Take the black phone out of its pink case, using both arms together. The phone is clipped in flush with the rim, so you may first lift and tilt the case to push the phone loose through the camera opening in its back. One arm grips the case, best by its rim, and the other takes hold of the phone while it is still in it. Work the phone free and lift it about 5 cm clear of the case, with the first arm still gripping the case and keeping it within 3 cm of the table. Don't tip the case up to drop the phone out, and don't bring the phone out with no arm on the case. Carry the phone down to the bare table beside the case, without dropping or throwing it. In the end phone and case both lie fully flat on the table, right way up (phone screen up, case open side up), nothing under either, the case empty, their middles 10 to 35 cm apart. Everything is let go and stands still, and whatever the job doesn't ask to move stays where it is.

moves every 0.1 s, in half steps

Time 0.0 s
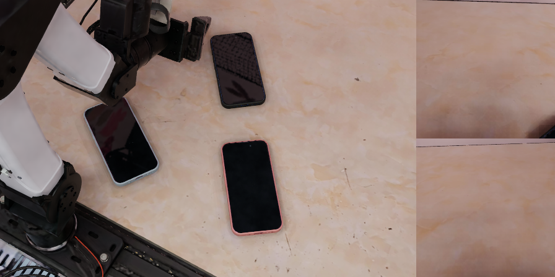C560 R620656328552532579585495447093 L487654403541543581589499455093

R472492495497494501500
R443484492493488501500
R423474488493484501500
R419470486491482501500
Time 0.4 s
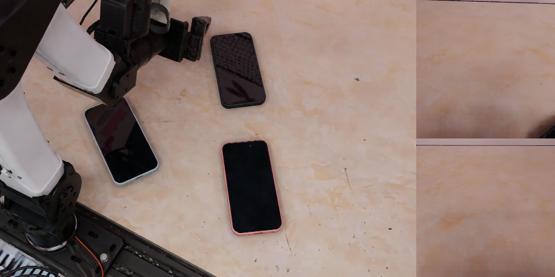C560 R611652327545532583589494454093 L487654403541543581589499455093

R422484479486484503500
R424498475481486505500
R423504472479488504500
R423504472479488504500
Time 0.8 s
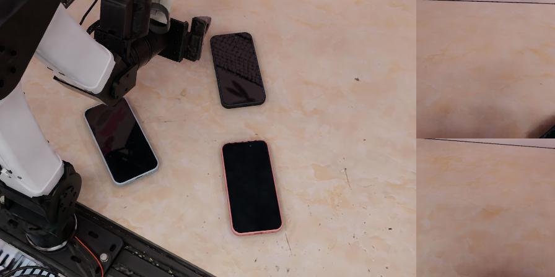C560 R596648325534537586594492466093 L487654403541543581589499455093

R428498475481490505500
R431488478483492504500
R430476482486492503500
R433472485488492504500
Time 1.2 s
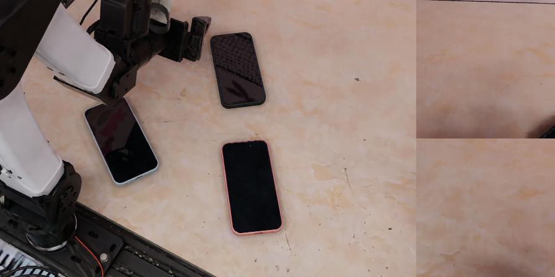C560 R582647322524545586597491478093 L487654403541543581589499455093

R433476483488492504500
R432480481488494504500
R438484483490494502500
R437486485492494503500
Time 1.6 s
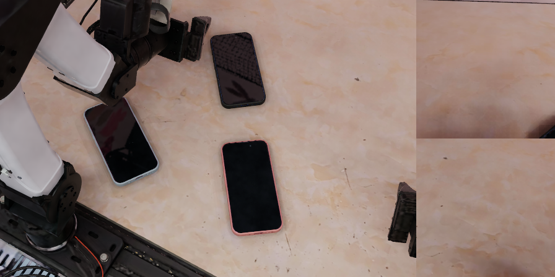C560 R568646319514551585599490489093 L487654403541543581589499455093

R436488487492494503500
R439488490494494504500
R435488490494494504500
R433490490496494505500
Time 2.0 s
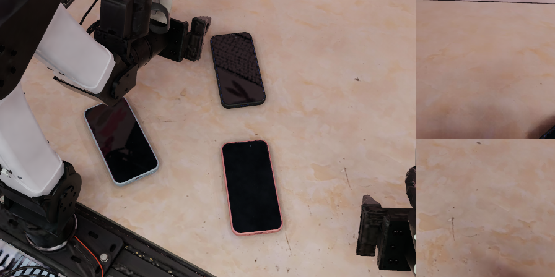C560 R556648316506557582600490500093 L487654403541543581589499455093

R434488492496494505500
R433488494496494505500
R435486495496496505500
R437486496498494506500
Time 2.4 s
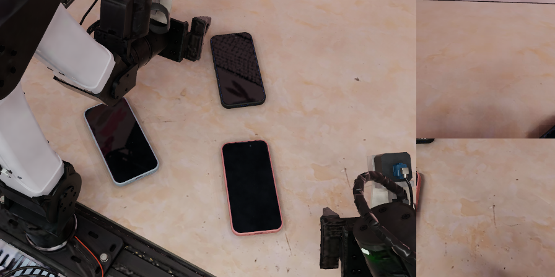C560 R543649313498561579599492509093 L487654403541543581589499455093

R460484498
R470484500500502504500
R469482502501502503500
R466482503501500503500
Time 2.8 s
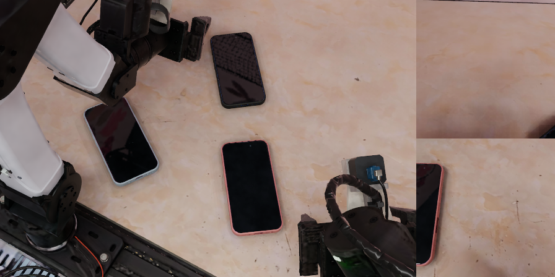C560 R537650312494563577599493514093 L487654403541543581589499455093

R471482503501500503500
R477482503
R479482504501502503500
R481482503501500503500
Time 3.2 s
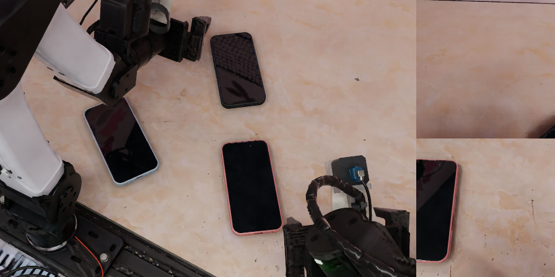C560 R533650311492564576599493516093 L487654403541543581589499455093

R483482504
R480484502
R481484503501500503500
R487482505
